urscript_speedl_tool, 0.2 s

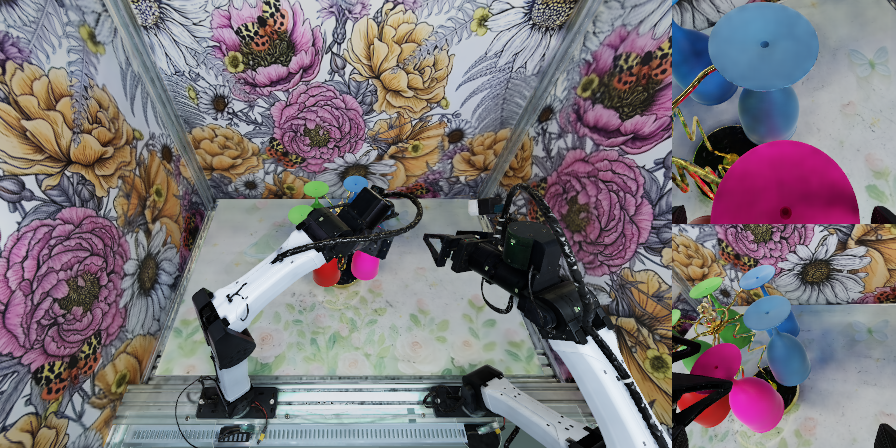R 238 490 381, -43 38 82, 90 31 32, 93. L 80 561 446, 32 72 61, 88 1 -47, 93. Camera 878, 0 76 65, 100 0 0

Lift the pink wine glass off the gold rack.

speedl(in_tool([0.000, 0.000, 0.000, 0.00, 0.00, 0.00]), a=5) # right
rq_move(0) # right
speedl(in_tool([-0.012, 0.000, 0.017, 0.01, -0.02, 0.00]), a=5) # left
rq_move(0) # left
